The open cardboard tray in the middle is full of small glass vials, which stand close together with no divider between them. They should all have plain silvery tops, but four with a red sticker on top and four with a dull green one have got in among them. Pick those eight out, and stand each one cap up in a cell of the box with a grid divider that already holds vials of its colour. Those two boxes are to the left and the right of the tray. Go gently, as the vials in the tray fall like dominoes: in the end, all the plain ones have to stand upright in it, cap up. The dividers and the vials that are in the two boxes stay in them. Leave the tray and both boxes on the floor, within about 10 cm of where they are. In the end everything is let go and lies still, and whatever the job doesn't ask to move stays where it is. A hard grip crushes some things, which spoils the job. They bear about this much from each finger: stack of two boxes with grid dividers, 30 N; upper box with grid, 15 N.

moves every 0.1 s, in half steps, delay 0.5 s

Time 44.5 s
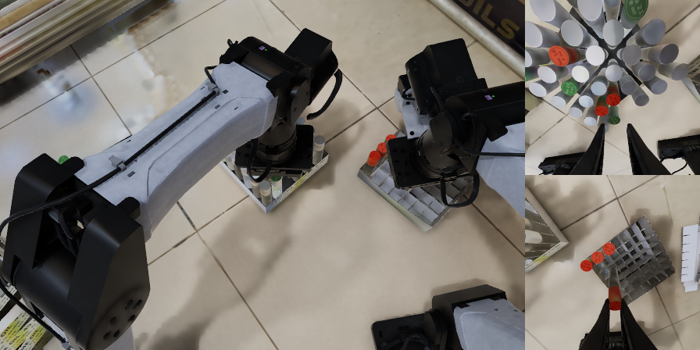C566 R550650313502598521599495516015 L495655318499600503600502491030

R500520512480500499500 L496516499
R500512514480500501500 L496516499
R500512514476500501500 L496514499496500503500
R499512508474500501500 L496514499
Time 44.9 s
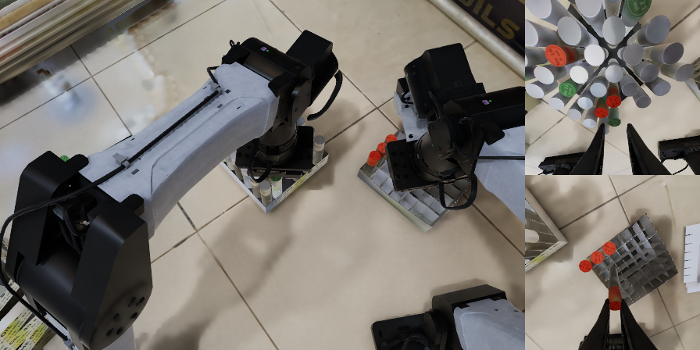C566 R550652313501598520599495516015 L495656318498600502600502491030

R499508504480498499500 L496514499
R500506502484498500500 L496510499
R500506502484498500500 L496508499
R499506504484500500500 L498508500
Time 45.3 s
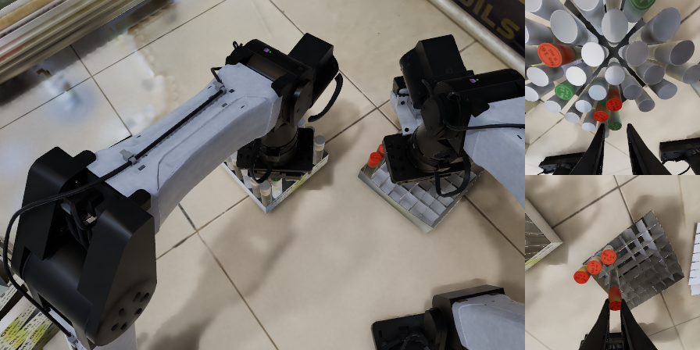C566 R551655315501599511599497515015 L495657318497600501600503491030

R497508504486500500500 L496508499
R498504500490500501500 L496508499498500502495
R498502498494500501500 L496508499498500502495
L498508498498500502490
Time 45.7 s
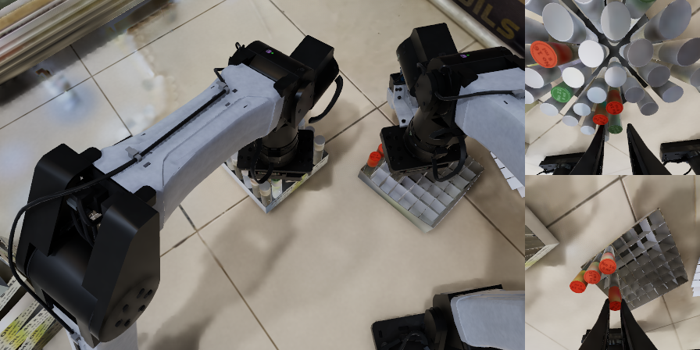C566 R551656317501600503599498516015 L495658318496600500600504491030

L498506498498500502490
L498504500500500502490
L498502500500500502491
L498502500500500502494
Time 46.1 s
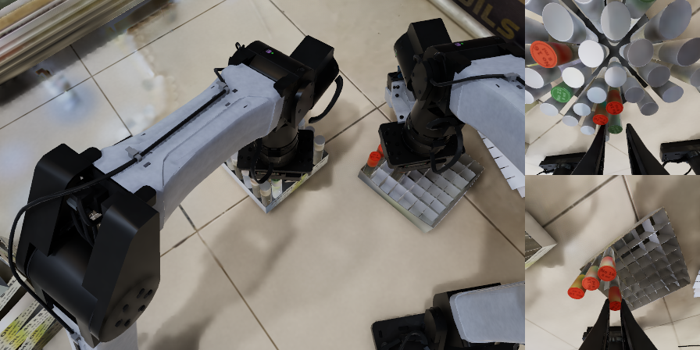C566 R551657318501600499599499516015 L495659318496600499600504491026

L498502500500500502495
L498500500500500500495
L498500500500500500505
hold
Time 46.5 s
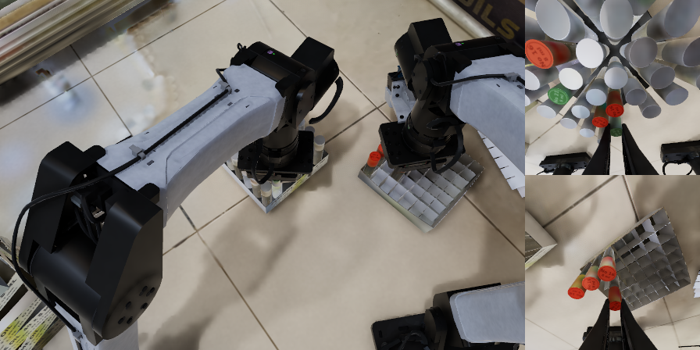C566 R550657318501600499599499516015 L495659318496600499599504491015

hold
hold
R502500500498500498515 L500498500
R502500500498500498515 L500494498
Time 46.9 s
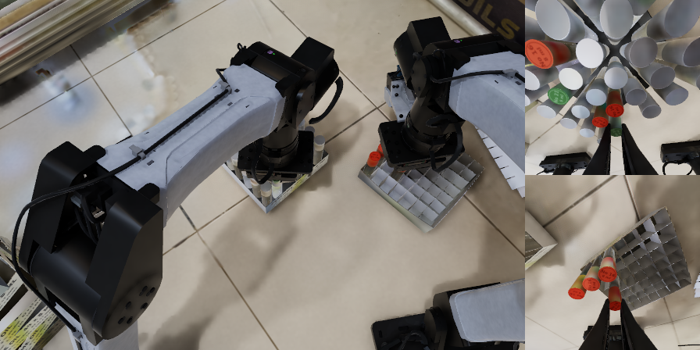C566 R550657318500600498599500516015 L495659318496600499599504491015

R502500500500500498510 L498484498
L498476498
R503494496 L498460498
R503486496 L500446500
R500470498 L504432503
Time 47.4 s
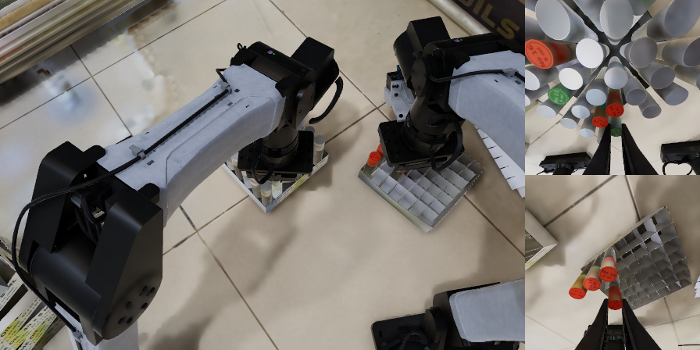C566 R550656318500600498599500516029 L495659318496600499599504491015

R500456500 L502428502
R496450499 L498422498
R493450495 L497420496
R481462493500504500500 L495420493
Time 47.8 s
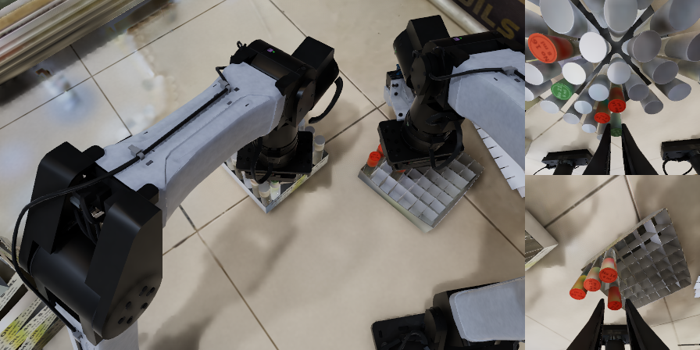C566 R550656318500600497599500516029 L494657317495600498599505491015

R469474494 L495424491
R450484495502508502500 L485424488500500500500
R440492498502512502500 L478426487502500500500
R427494504504516503500 L456436484504500499500
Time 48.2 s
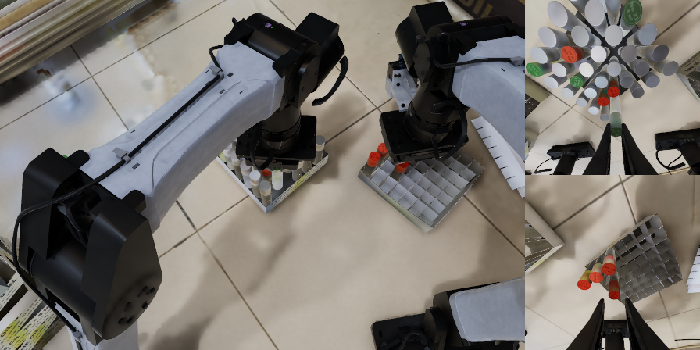C566 R550650319500600497599500516029 L495647319496600499600504491015

R416498509503518504500 L437436488511498495500
R414500511503520504500 L417442489515496494500
R418500511503520504500 L407450490519496492500
R434500511503520504500 L424462494519500492500
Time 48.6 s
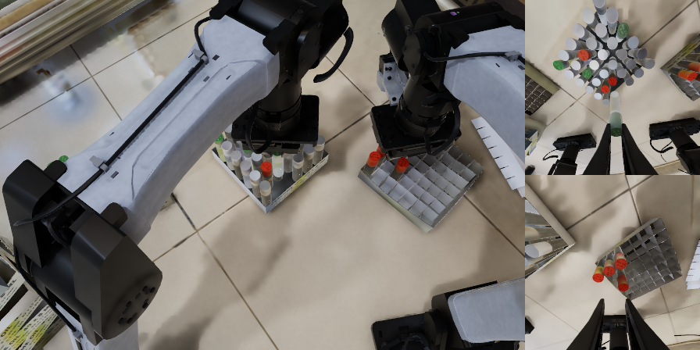C566 R544647319500600498599500516029 L495636318496600500600504491015

R440500512505520505500 L427474500519502492500
R442500512505518505500 L429482507521502493500
R436500514505516505500 L419486505521502493500
R448500513506514503500 L438480508521502493500
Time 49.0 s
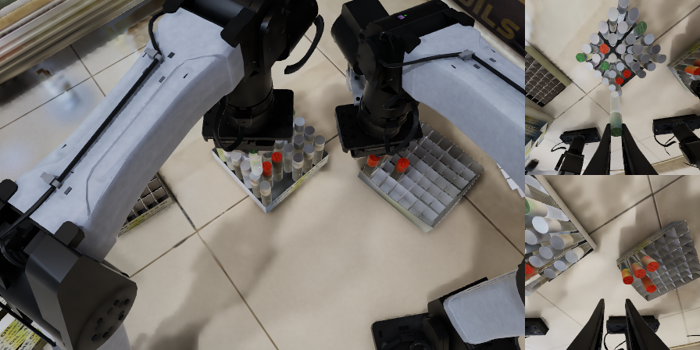C566 R531647319500600498599501513029 L483631316497600503600503495015

R450500512506514503500 L440482510521504493500
R448500511506514503500 L438490510521504493500
R440500512506512503500 L425498506521504493500
R452502512506510503500 L440492508519504492500
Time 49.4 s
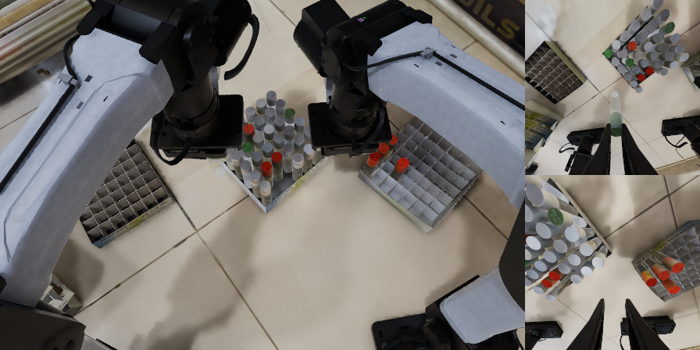C566 R522647320498600499600502507029 L469630315498600507600503499015

R454502512506512503500 L448496511521506493500
R454500512506512503500 L448506513521506493500
R452500512506512503500 L448514509517506492500
R454502510504510503500 L446520513519504492500
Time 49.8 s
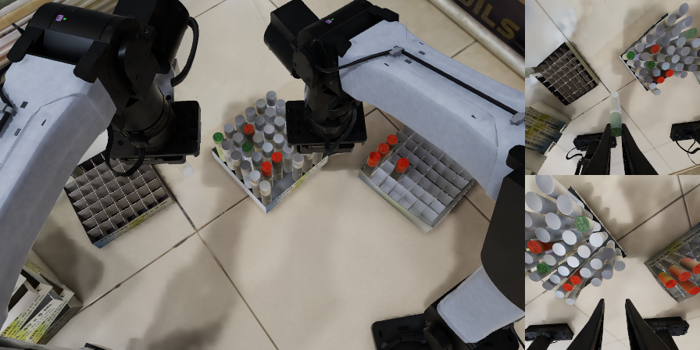C566 R514647321497600500600503503029 L457632314498599511600502502015

R460504509504510501500 L457520517521508493500
R469502508504510501500 L472514516519508492500
R475508505502508498500 L483512520519508494500
R483510506502506498500 L493510521519508494500
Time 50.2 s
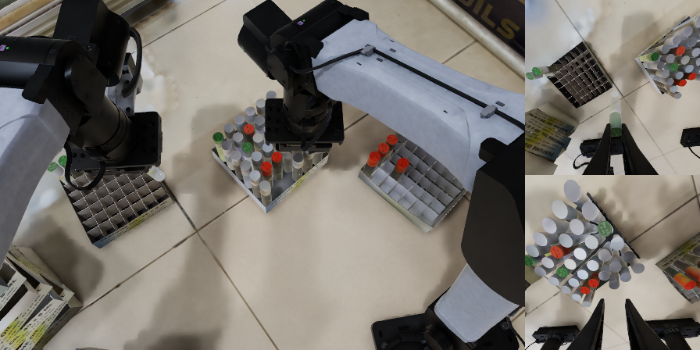C566 R507647322496600502600504500029 L445635313498599514600501504015

R487514506500506498500 L495512520517506494500
R489510505 L498500518517506494500
R489510505502504498500 L502496518517504496500
R489510505502502498500 L506496519517504496500
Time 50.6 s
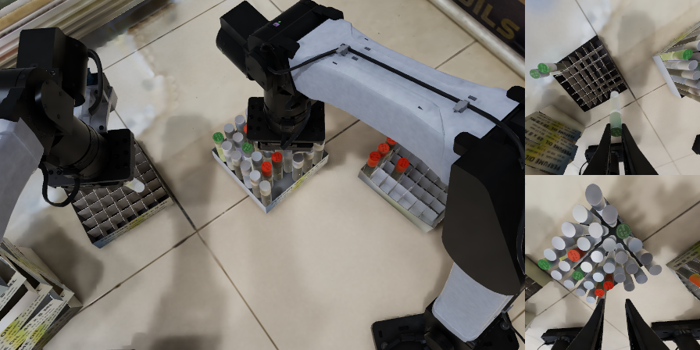C566 R502648322495600502600505497029 L438642312500599515600500505015

R491512505 L506498515515504496500
R491514505501502496500 L506498515515504496500
R491512505 L506494515515504496500
R494512503 L506492515513504496500
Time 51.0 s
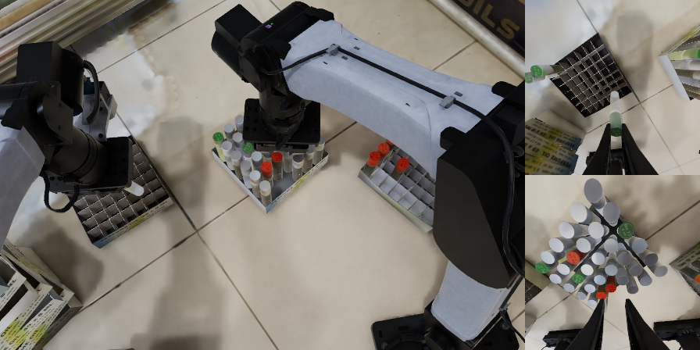C566 R502649322496600500600504496029 L437646313500599516600499503015

R494512503501502496500 L506492515513504496500
R494508503 L506490515513504496500
R494508503 L507490511513504496500
R494506501 L507488511511502495500
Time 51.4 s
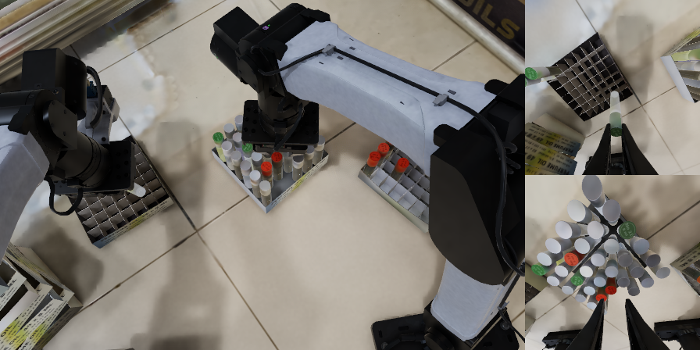C566 R501651322497600499600503496029 L437649313500599517600499503015

R494502501 L507486511511502495500
R494502501 L506484513511502495500
R496502503 L506484513513502496500
R499502506 L505484511511502495500
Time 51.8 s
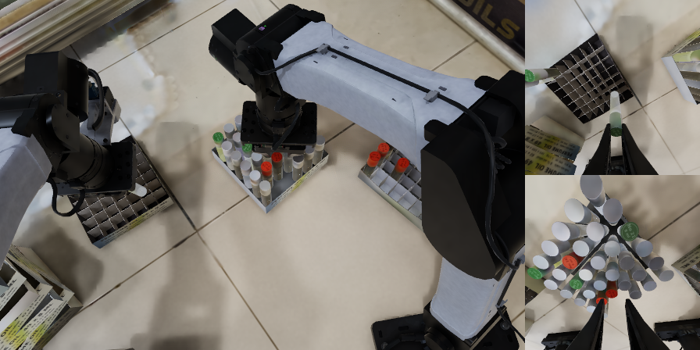C566 R501652323498600498600502496029 L437650313500598517600499503015

R501502504 L503488506508502497500
L501494504
hold
hold
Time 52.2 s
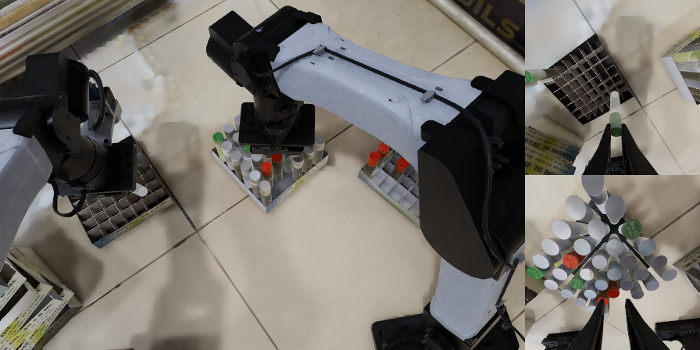C566 R500652322498600499600502495029 L437649314501598519600498502015

hold
hold
R498502500 L494506497
R496502499 L490510497
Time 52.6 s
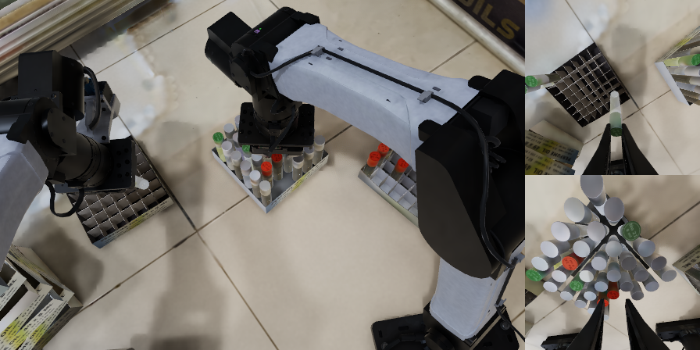C566 R501652323499600499600501495029 L438648315503597523600497502015

R496504499 L492514497
R498506498 L496516497
R498506500 L500512500
R500508498 L500510502
R500510498 L500508500
R503512496496498497500 L500508498
R503514494 L499506492
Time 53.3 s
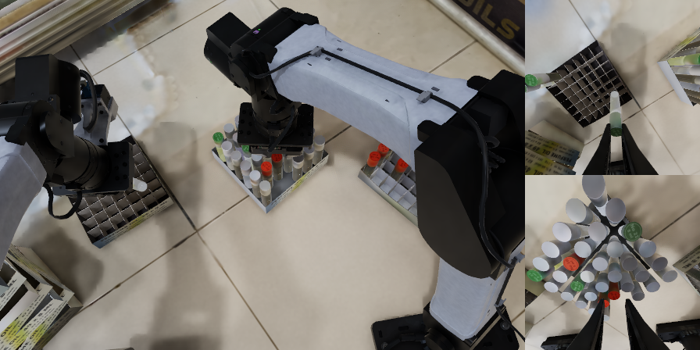C566 R500652323499600500600501495029 L437649315503597522600497502015

R505514495495498495500 L499502490
R505512495 L497500490
R505512495 L497500490
R503512496 L499504494
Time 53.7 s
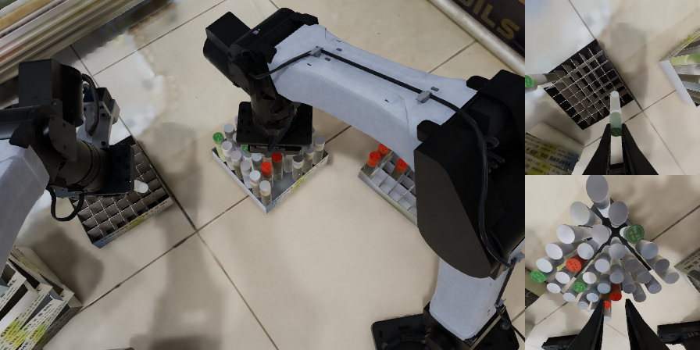C566 R500652323498600500600502495029 L437651314503597522600497502015

R503514494496498497500 L501508496
R505516495495498495500 L504512503498502502500
R505518493495498495500 L507514507
R505516493495498495500 L507516509492502503500
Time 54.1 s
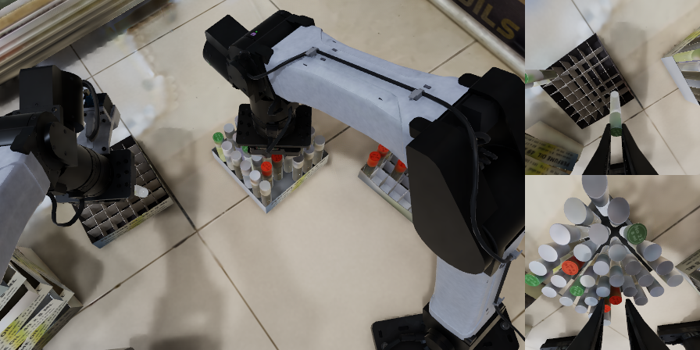C566 R500654323500600499600500495029 L437652313503597522600497502015

R505512495 L505520511485500504500
R505510495 L504520513481500506500
R505508495 L504510517479498507500
R505508495496498497495 L502510516479498507500
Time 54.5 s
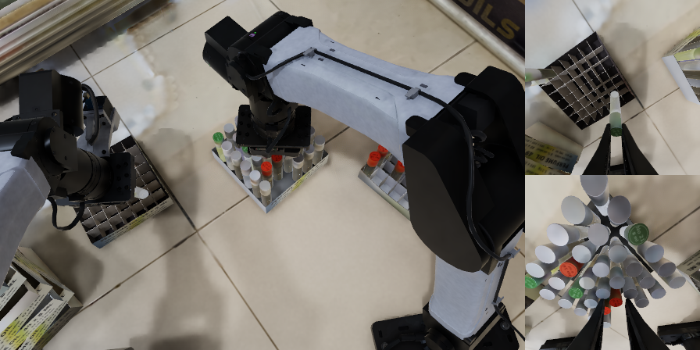C566 R500655323500600498600499495029 L437652313503597523600497502015

R505508495496498497495 L502512514477496507500
R505508495496500497490 L499508506481496506500
R503504494498500498490 L499506506483496506500
R503502494498500500490 L499504506483496506500
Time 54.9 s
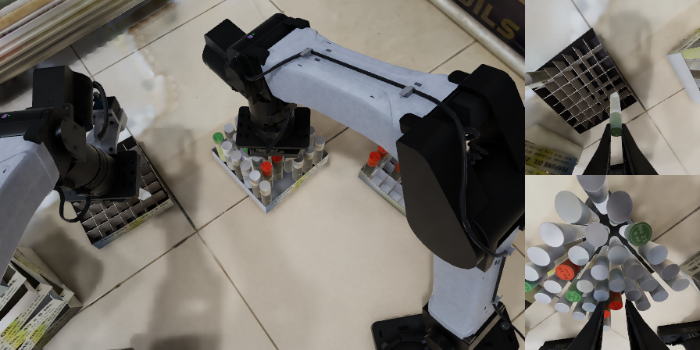C566 R500656323501600498600499495029 L437656314502599515600498500015

R503502496498500500493 L501504506485496506500
R503502496498500500495 L499506506487496506500
R503502496498500500495 L500502502491496505500
R503502496498500500495 L500500500493496505500
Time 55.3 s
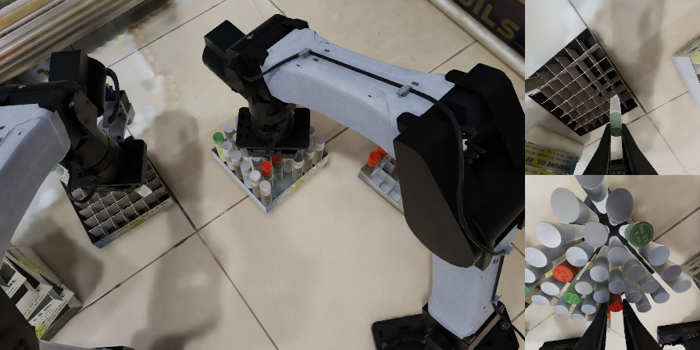C566 R500656323501600497600499495017 L438658317501600507600499500015

R503502496498500500505 L500498500493498505500
R503502496 L500498500495498505500
R503502496 L498498500495498505500
R503502496 L498500498496498503500
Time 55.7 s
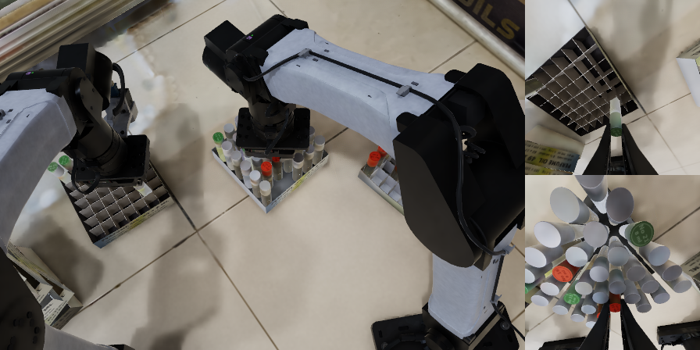C566 R500656323501600497600499495015 L438659318500600502600500500015

R503502496 L498500498496498503500
R503502496
R503502496
R503502496
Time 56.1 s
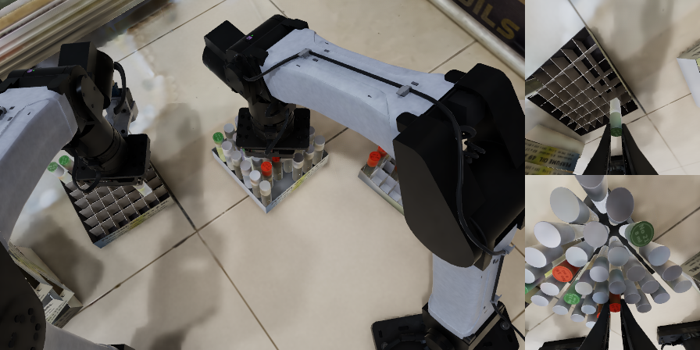C566 R500656323501600497600499495015 L438659318500600502600500501015

R503502496
R503502496
R503502496
R503502496
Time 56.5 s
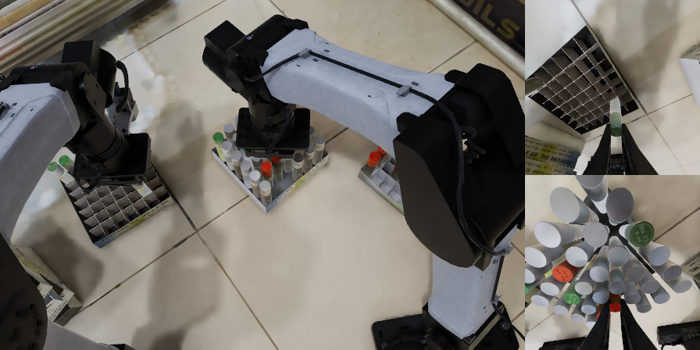C566 R500656323501600497600499495015 L438659318498600500600502501015

R502498498 L500500502500500500514
R500494500 L500500502500500500514
R500486500 L500500502500500500510
R498476500
R500460500 L502494500
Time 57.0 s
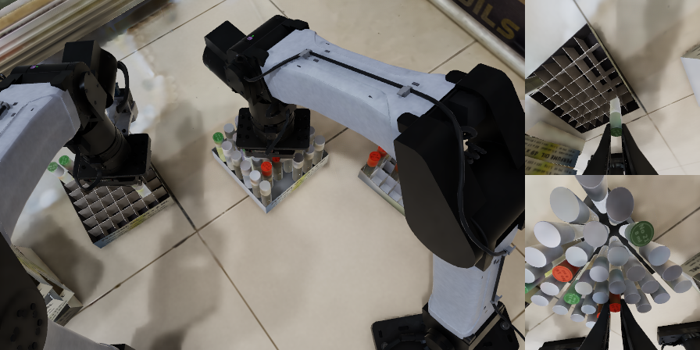C566 R500656323501600497600499495015 L438659317498600500600502502015

R495446505 L502486500
R488432515506500503500 L500474500
R488424517507500505500 L500464498
R490420513505500505500 L504458497
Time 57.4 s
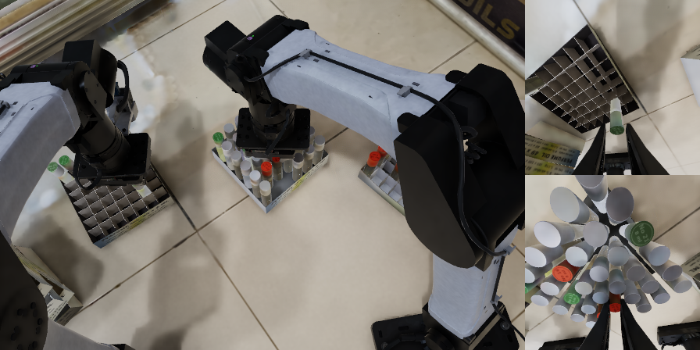C566 R500656322502600496600498495015 L437659318498600500600502502028

R492418511506500503500 L508456497
R493416509506500503500 L519468496
R495420507 L527478497500502498500
R503422504506500503500 L538488501
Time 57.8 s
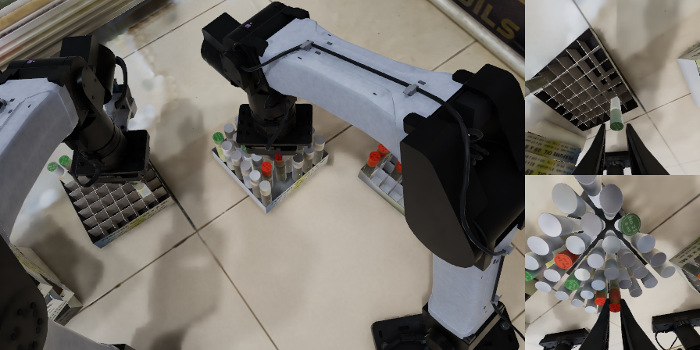C566 R501650322503600494600497495015 L437656318498600500600502502028

R514420504508498503500 L545492508502502498500
R536426503512498504500 L558494516
R552428503517496506500 L566500519503500496500
R576434506523498507500 L566502521503500496500
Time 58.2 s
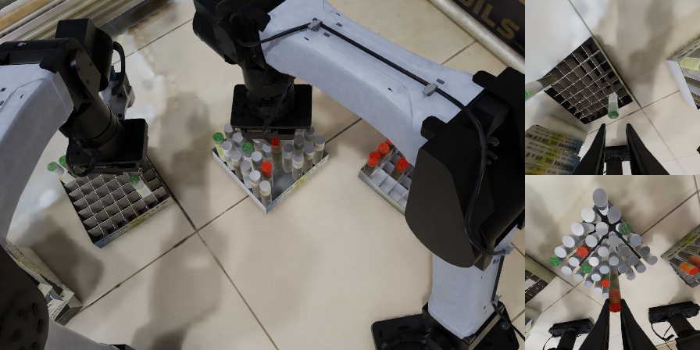C566 R500639323502600495600498495015 L440651319498600500600502501028

R588440508527496508500 L562502520
R575450514527496506500 L548500516504498497500
R570464521530494504500 L544500516
R571472526530492504500 L542500516
